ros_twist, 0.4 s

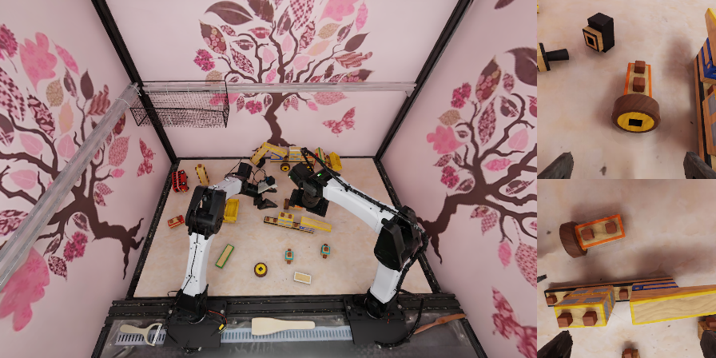R 328 -97 152, 24 -2 -97, -35 -93 -6, 90. L 439 25 61, -4 -87 -49, -100 2 3, 79. Camera -123 63 887, 63 -1 -77, -2 -100 0

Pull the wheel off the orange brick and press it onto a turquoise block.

right_twist: {linear: {x: 0.000, y: 0.000, z: 0.001}, angular: {x: 0.00, y: 0.00, z: 0.00}}
right_gripper: {position: 0.092}
left_twist: {linear: {x: 0.000, y: -0.025, z: -0.016}, angular: {x: -0.04, y: -0.04, z: -0.05}}
left_gripper: {position: 0.080}
